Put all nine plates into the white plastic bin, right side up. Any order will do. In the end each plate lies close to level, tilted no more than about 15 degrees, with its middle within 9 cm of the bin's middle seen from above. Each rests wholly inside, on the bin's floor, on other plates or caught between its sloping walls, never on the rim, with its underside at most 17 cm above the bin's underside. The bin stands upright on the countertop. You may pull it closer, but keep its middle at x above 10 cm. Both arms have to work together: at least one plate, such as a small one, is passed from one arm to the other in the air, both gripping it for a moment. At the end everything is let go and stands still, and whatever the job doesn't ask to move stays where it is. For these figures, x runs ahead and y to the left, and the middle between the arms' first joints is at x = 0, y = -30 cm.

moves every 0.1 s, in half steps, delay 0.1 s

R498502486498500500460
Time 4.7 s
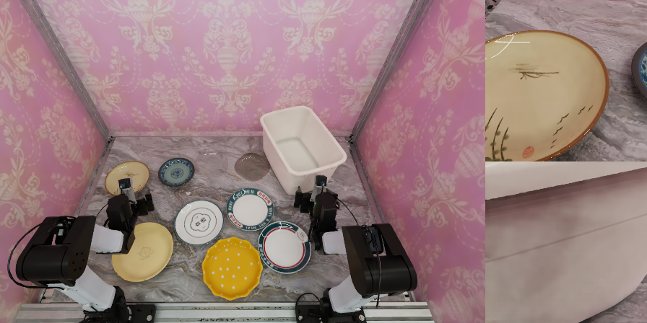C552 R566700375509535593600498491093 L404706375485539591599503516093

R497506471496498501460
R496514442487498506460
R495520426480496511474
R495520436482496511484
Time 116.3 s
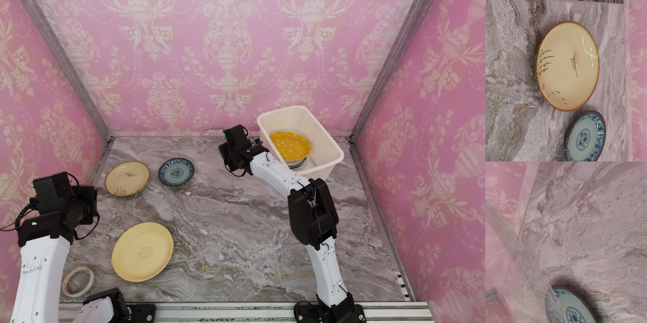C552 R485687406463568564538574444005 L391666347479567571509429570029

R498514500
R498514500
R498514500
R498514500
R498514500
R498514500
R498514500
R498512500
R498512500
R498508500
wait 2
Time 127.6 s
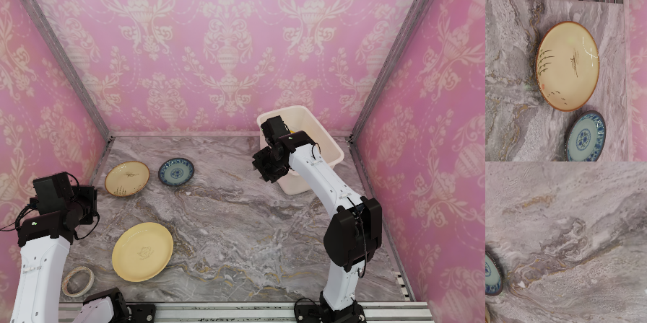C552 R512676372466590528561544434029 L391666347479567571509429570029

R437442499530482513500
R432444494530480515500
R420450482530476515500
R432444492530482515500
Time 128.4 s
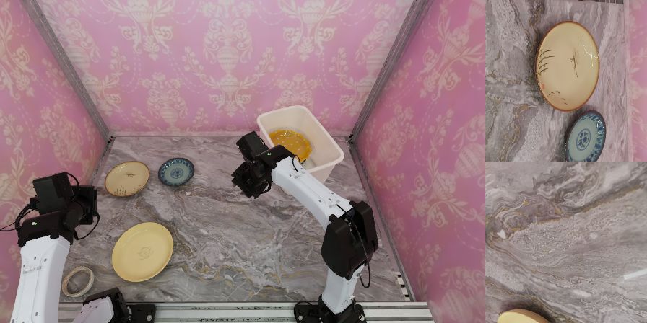C552 R495681359461590520573544448029 L391666347479567571509429570029

R430448494527482519500
R426452491527482519500
R416458481525478519500
R424452491525482519500
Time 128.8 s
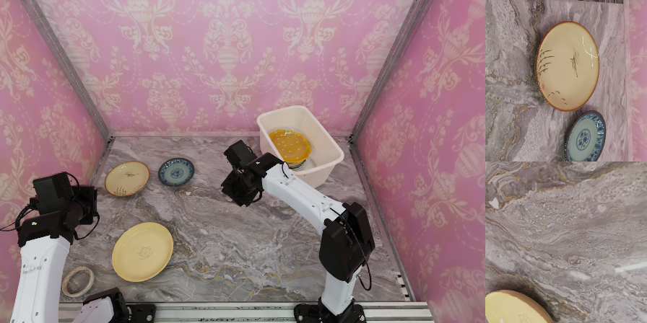C552 R489683353459590517577544454029 L391666347479567571509429570029

R424456493523482520500
R422464492521482520500
R410474482519478518500
R421476490519482518500
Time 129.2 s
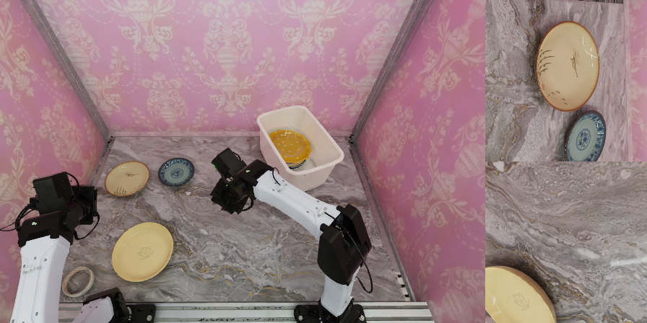C552 R481683346456589514581546463029 L391666347479567571509429570029

R419482490517480517500
R417480489519480520500
R406484481517476519500
R417478489517482519500
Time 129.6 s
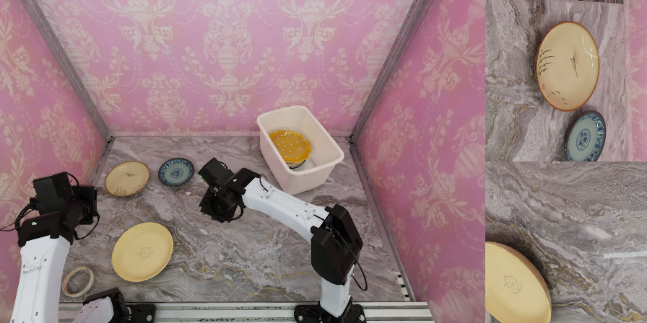C552 R473687340455589509585545472029 L391666347479567571509429570029

R415478489517482519500
R410474490518482524500
R395476484518478524500
R408468494518482525500
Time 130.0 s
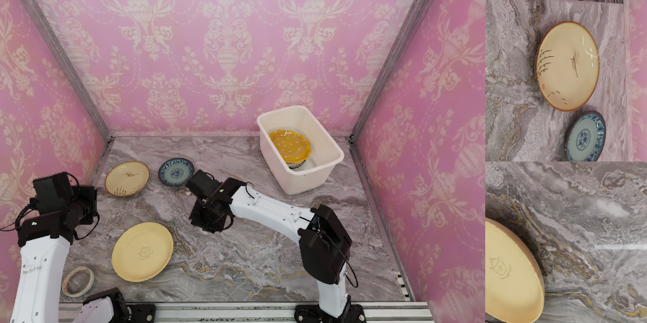C552 R466692332456590503588543480029 L391666347479567571509429570029

R405472496518482525500
R409472496518482527500
R405476496518482527500
R406476492518482527500
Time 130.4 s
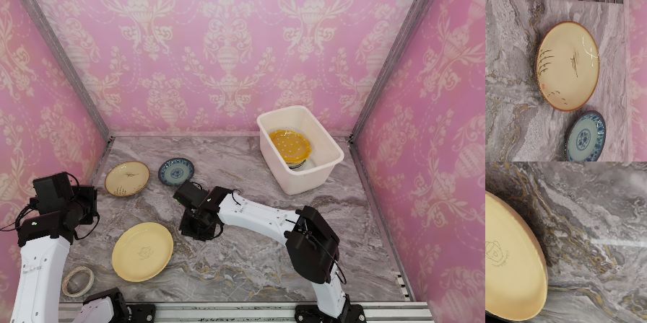C552 R459697327456590499589543488029 L391666347479567571509429570029

R422462505516488527500
R431460512516492527500
R436460515516494527500
R437466513514494525500
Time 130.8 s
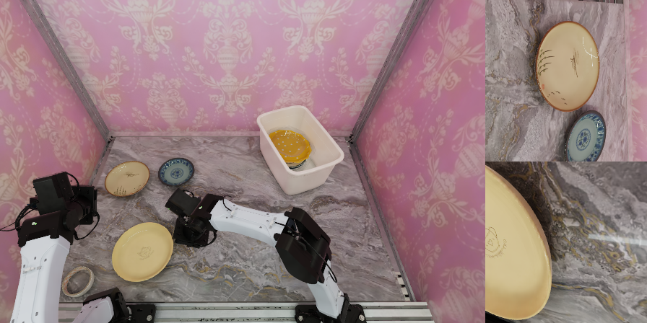C552 R454700324456590497590544494029 L391666347479567571509429570029

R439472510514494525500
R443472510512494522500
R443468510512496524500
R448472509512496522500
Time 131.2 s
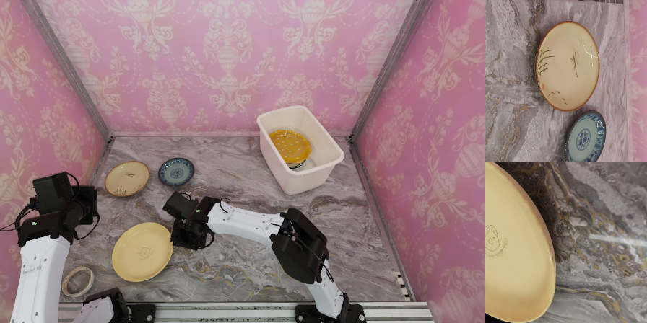C552 R452702323455589496590544495029 L391666347479567571509429570029

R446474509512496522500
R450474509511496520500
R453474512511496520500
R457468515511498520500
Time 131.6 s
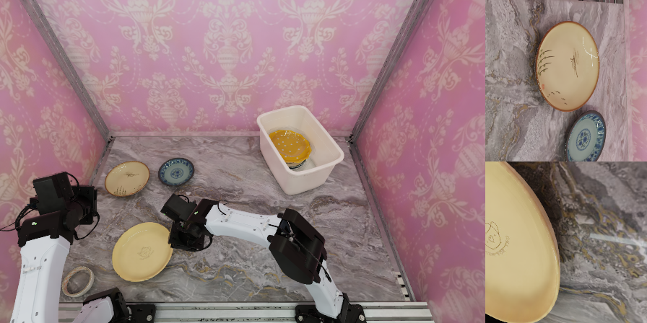C552 R451704321455589496589545497029 L391666347479567571509429570029

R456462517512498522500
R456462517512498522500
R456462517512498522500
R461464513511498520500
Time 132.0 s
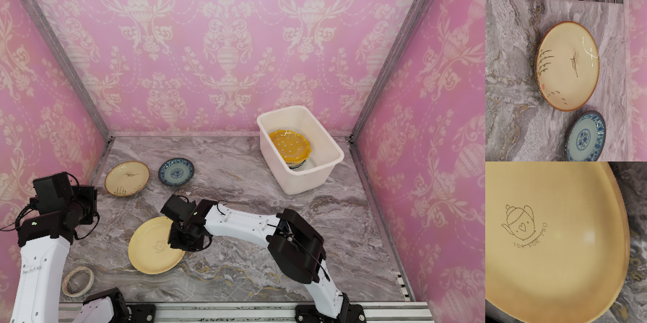C552 R450704322454589496589546497029 L391666347479567571509429570029

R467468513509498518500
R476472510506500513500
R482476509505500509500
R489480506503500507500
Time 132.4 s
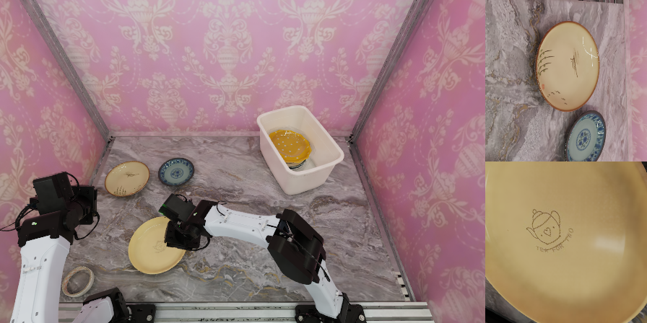C552 R446702323449586499586551499029 L391666347479567571509429570029

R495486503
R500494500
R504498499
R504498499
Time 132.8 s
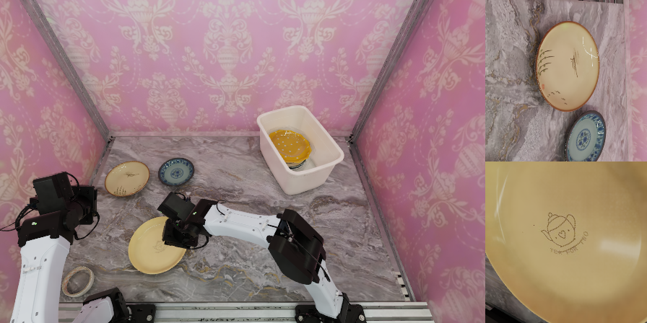C552 R445700324447585500585553500029 L391666347479567571509429570029

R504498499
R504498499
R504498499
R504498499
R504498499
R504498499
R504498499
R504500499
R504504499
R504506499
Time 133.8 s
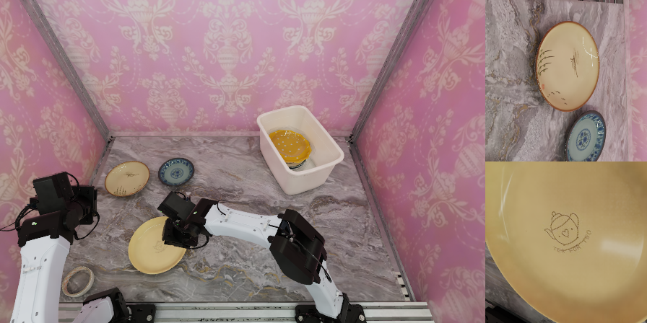C552 R445699324446584500584554500029 L391666347479567571509429570029

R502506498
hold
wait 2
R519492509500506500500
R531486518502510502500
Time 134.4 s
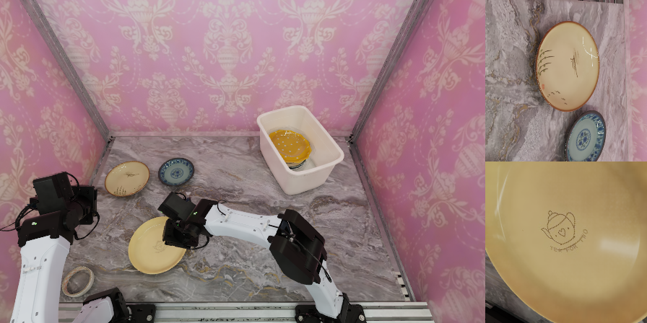C552 R445700323447585500585553500029 L391666347479567571509429570029

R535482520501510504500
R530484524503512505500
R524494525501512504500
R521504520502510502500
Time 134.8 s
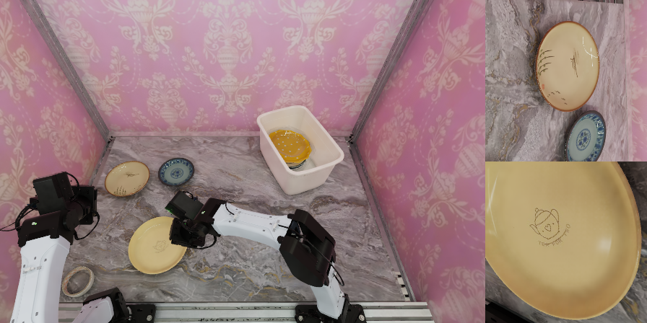C552 R451698324447585501585553498029 L391666347479567571509429570029

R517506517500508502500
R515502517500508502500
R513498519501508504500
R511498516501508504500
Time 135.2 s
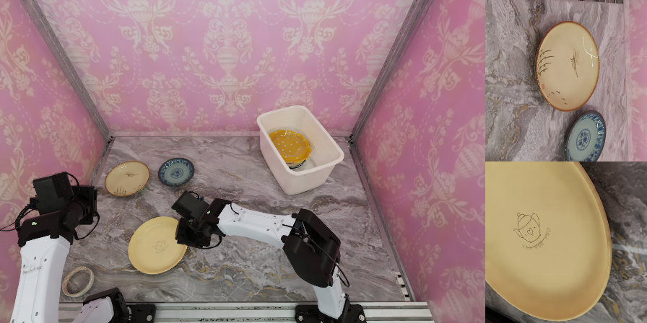C552 R455700324449586501586551496029 L391666347479567571509429570029

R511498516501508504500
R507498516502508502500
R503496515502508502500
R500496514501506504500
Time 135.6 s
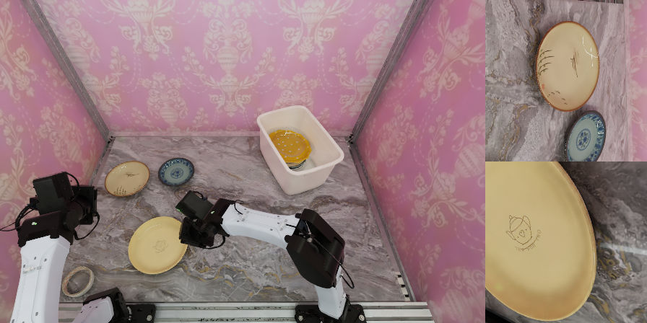C552 R457700325449586502586551495029 L391666347479567571509429570029

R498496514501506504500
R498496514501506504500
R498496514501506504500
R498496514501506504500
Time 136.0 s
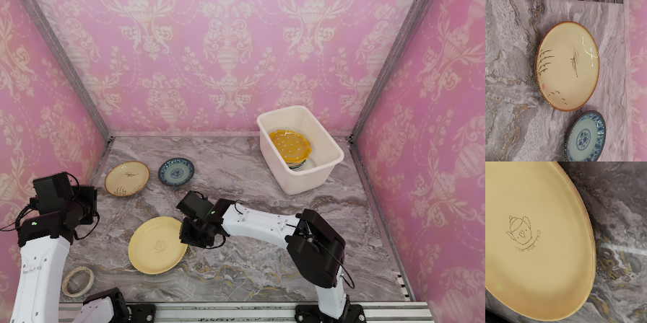C552 R457700325448586502585552495029 L391666347479567571509429570029

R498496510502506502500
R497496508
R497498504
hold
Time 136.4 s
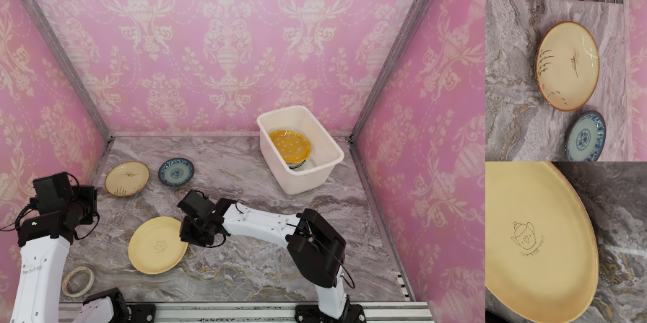C552 R457700326447585503585553493029 L391666347479567571509429570029

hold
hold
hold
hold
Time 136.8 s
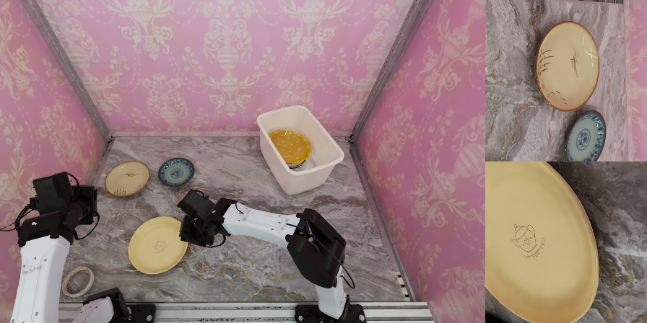C552 R457700326447585504585553493029 L391666347479567571509429570029

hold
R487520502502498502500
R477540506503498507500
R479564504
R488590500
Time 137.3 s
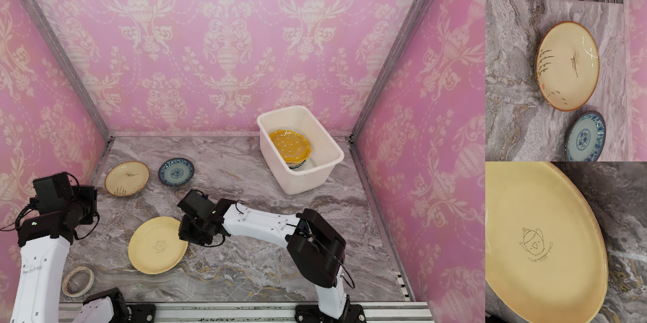C552 R455700328444583506583556494029 L391666347479567571509429570029

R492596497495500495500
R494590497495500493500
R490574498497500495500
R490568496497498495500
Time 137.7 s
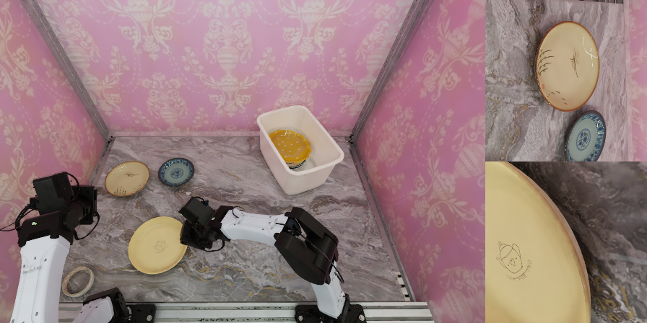C552 R455710328445583506583556493029 L391666347479567571509429570029

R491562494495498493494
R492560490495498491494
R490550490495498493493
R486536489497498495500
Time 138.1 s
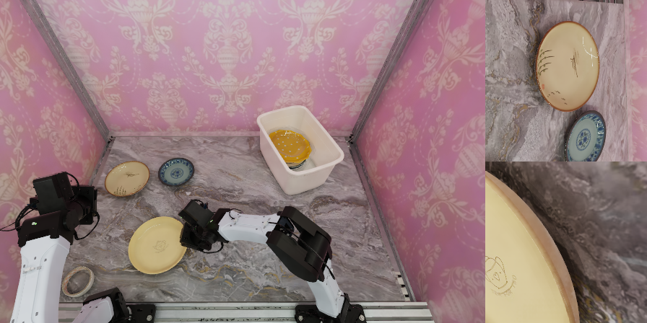C552 R454715328446584505583555493023 L391666347479567571509429570029

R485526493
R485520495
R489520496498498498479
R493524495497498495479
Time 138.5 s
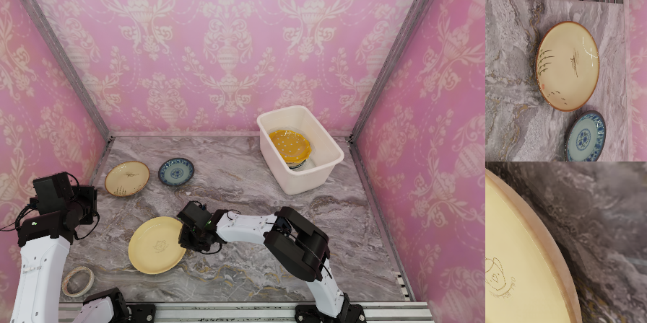C552 R453715328445584505583555493013 L391666347479567571509429570029

R493528493497498495494
R493524493
R491522494
R493520493
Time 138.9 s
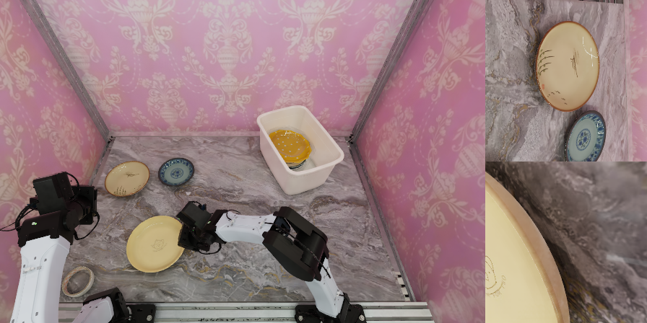C552 R452716328446584505584554493004 L391666347479567571509429570029

R504504489495498493497
R517488485494498491497
R522460488492500488497
R522432492494502491497
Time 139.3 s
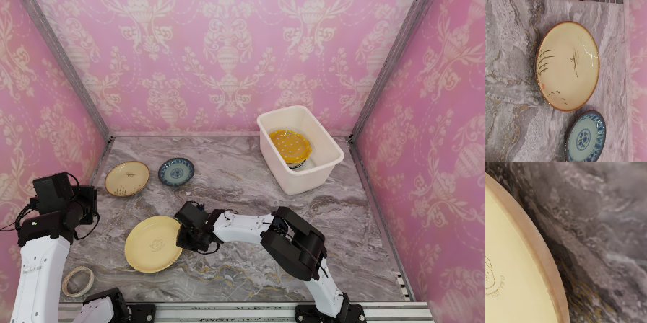C552 R451716328447585505584553493004 L391666347479567571509429570029

R525406508496506497497
R526386525501512506497
R520398526504510511497
R512422522504508511497
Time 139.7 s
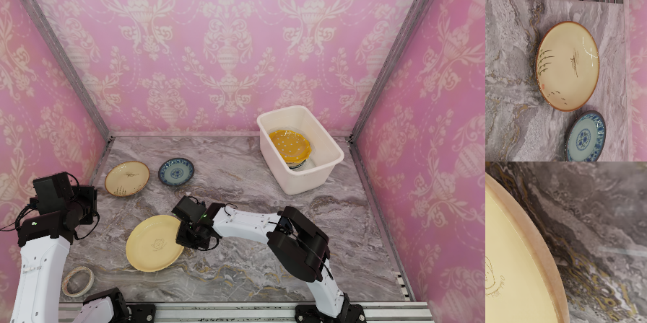C552 R454707328450587503586550489004 L391666347479567571509429570029

R507450516505504507497
R506466509
R503466507503502505497
R501464508503502507497
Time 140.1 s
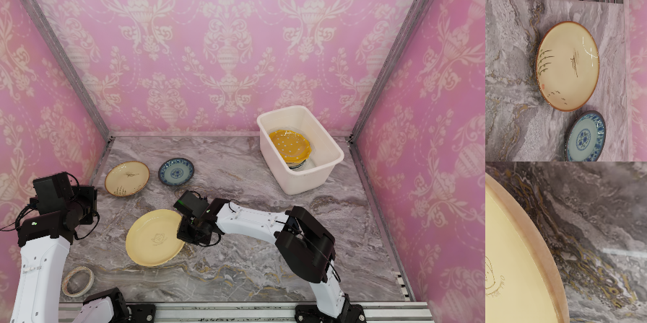C552 R455705329450587504586550488004 L391666347479567571509429570029

R498464510505502507497
R498466510505502507497
R499476508503502507497
R499490504
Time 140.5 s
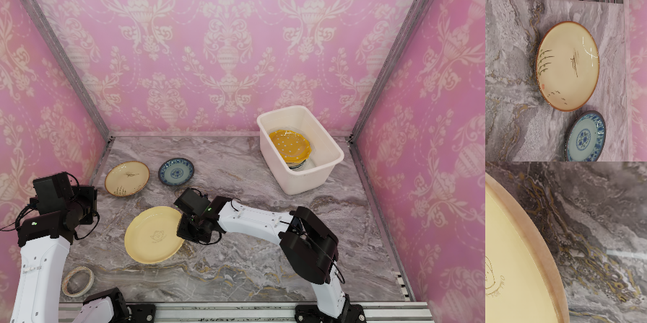C552 R455701330448585506585552489004 L391666347479567571509429570029

hold
R498508500
R498508498
R498508498
R498506498
R498506498
R498508500
R500508500
R500508498
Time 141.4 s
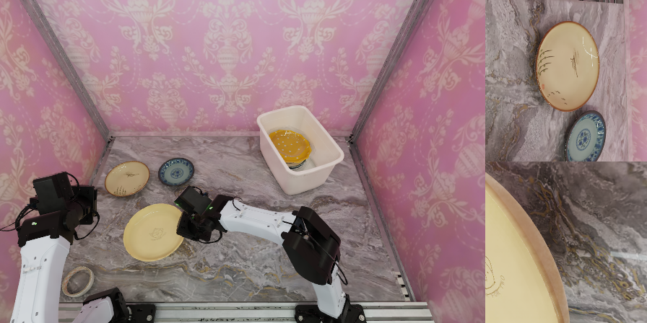C552 R455700330447585507584553488004 L391666347479567571509429570029

R500508498
R502508498
R502508498
R502508498
R502508498
R502508498
R520498512501510496497
R538484525501520496497
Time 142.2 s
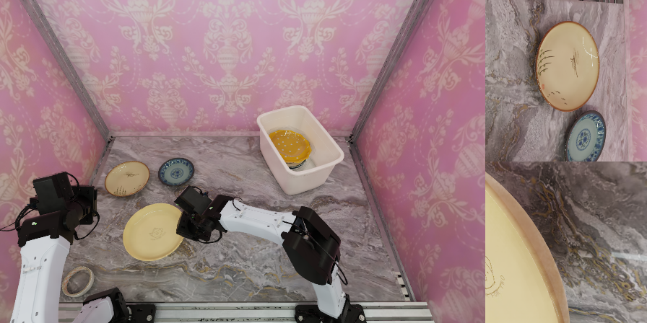C552 R455700330447584507584553488004 L391666347479567571509429570029

R558470541500528498497
R572448553502536500497
R568434551506534501497
R569430549506534501497
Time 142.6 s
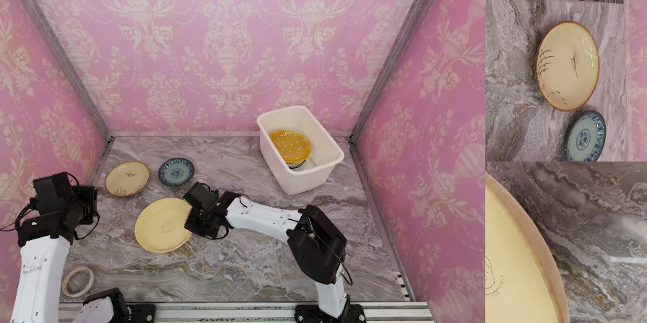C552 R462699336450586512583551477004 L391666347479567571509429570029

R569438545504534501497
R578448544502536498497
R583450549503538496497
R583446547503538496497
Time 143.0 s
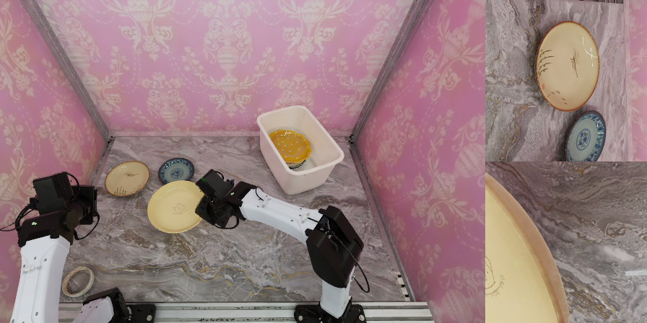C552 R473691345453585523576553463004 L391666347479567571509429570029

R579444546502536498497
R579442546504536499497
R579436548504538499497
R575432550506536501497
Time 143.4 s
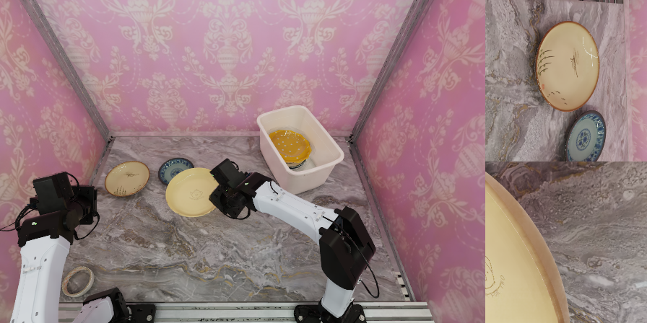C552 R483687352459586530571551451004 L391666347479567571509429570029

R574426552508538501497
R576424552508538501497
R575426550508536501497
R576428550506536499497
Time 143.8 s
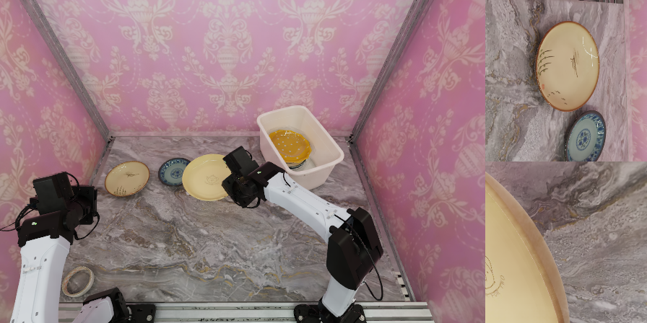C552 R494681361466586538559551438004 L391666347479567571509429570029

R579432548506538499497
R579434546506538499497
R581442547504538499497
R583446547502538498497
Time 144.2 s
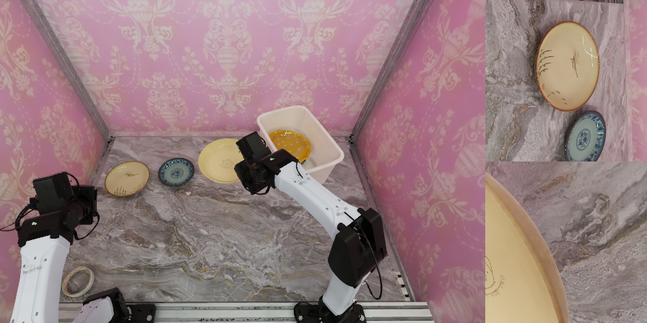C552 R505673370473585545547553429004 L391666347479567571509429570029

R581450549501536496497
R580464551499536496497
R582480551495536493497
R585490547491536492497
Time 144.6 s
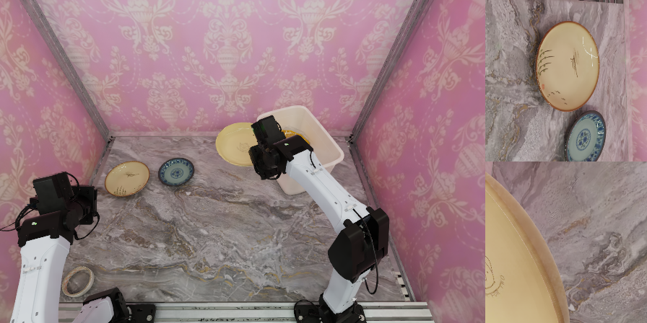C552 R515666378479583551534555424004 L391666347479567571509429570029

R585492547491534492497
R585492547493532495497
R585494547493530495497
R562496529493522495497
